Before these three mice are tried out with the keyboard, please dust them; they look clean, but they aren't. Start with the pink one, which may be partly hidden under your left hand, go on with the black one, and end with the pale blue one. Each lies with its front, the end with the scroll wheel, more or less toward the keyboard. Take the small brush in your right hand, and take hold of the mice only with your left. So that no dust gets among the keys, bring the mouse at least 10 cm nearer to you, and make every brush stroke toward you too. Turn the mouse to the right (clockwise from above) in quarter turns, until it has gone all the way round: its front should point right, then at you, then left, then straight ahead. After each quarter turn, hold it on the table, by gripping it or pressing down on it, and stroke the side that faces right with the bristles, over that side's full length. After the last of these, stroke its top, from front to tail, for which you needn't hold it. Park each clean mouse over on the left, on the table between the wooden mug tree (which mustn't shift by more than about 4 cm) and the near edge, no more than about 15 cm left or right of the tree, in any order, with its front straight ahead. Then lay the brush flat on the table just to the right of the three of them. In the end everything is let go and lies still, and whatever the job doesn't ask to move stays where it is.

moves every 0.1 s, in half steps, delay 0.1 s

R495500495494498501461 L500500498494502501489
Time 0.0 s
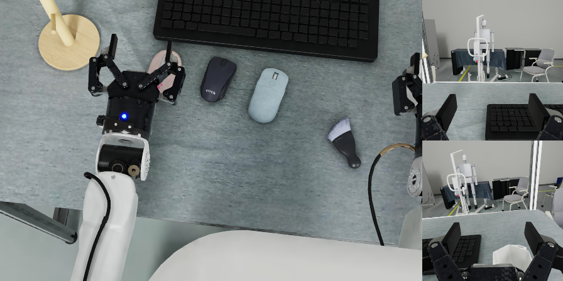C573 R594699349514496599599509486089e568693233 L473699358513494599401501513089e455699240

R490502487490494501461 L502500498488502501489
R473504461470482500472 L503504494468506506493
R458506438449472498491e548498434 L505508487449512508500e448500518
R448502420443468495500e563494436 L504542483441514513500e434498534
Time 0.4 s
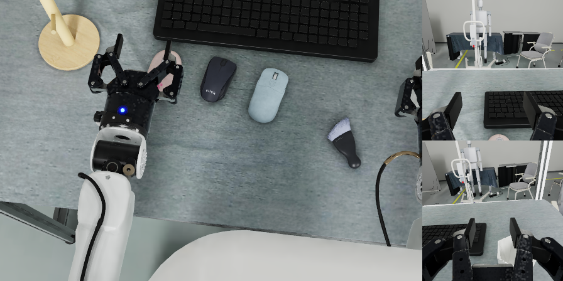C573 R590699344505514599599508494052e570693228 L474701357516514598401502516078e454699241

R445506412436464489500 L504578485436518520500
R443528412436462486500 L505620487436516518500
R446550416438464483500 L505642489442514517500
R446610416439466479500 L503610492461510513500e479488543
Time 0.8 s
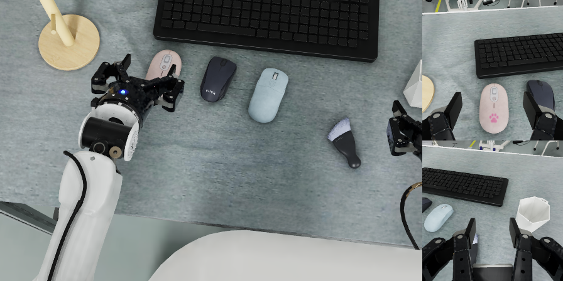C573 R577706324483563576598503519051e581691220 L476726352522564574404501528078e445697249

R446654420443466477500 L502560500479506507500e476488533
R460646434454476483500 L494524503493502505500
R473606457468484488500 L498504502
R487554479485492494500
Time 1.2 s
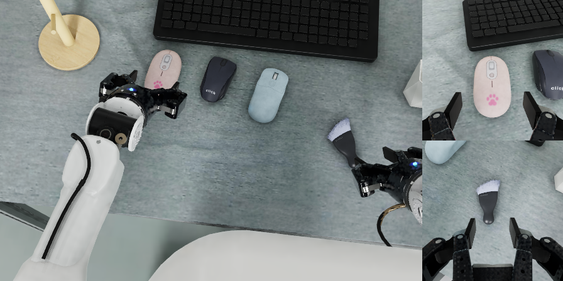C573 R569733311482586548593500536051e583690219 L476734352522571567405501530078e443696254

R493514495
Le485496506
Le485496506
L496498502
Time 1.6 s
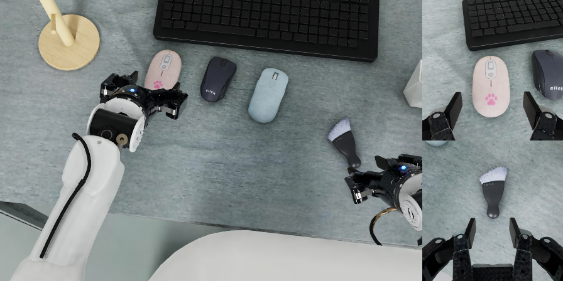C573 R568735310481587546593500537051e583690220 L476734352522571567405501530078e442695254

hold
hold
hold
hold
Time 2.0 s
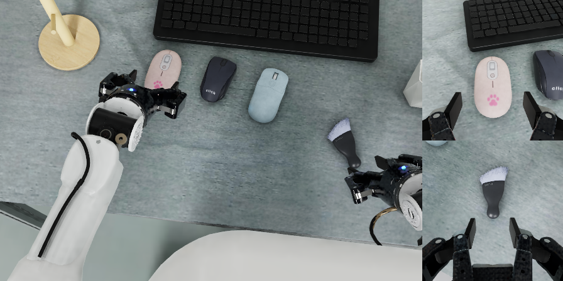C573 R568735310481587546593500537051e583690220 L476734352522570568405500530078e441695255

hold
hold
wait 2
R498502502494500497500 L500500502492500503500
R497502506489500495500 L500500504486500504500
